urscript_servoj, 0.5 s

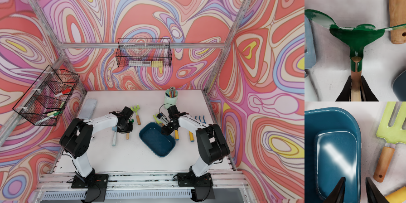R joints 20 95 56 -36 -20 -21, 292 -142 64, 12 40 -91, 69 -69 -21, 37. L joints -31 105 65 -38 0 -31, 309 119 36, 17 -10 -98, -1 -100 10, 17. Camera -126 -54 899, 64 -1 -77, -1 -100 0
servoj([0.3418, 1.6494, 0.9713, -0.6351, -0.3428, -0.3706]) # right
rq_move(156) # right
servoj([-0.5373, 1.8281, 1.1327, -0.6702, -0.0073, -0.5478]) # left
rq_move(210) # left

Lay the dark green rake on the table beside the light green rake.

servoj([0.3401, 1.6778, 0.9719, -0.6231, -0.3255, -0.3625]) # right
rq_move(157) # right
servoj([-0.5415, 1.8501, 1.1044, -0.6613, -0.0149, -0.5509]) # left
rq_move(158) # left
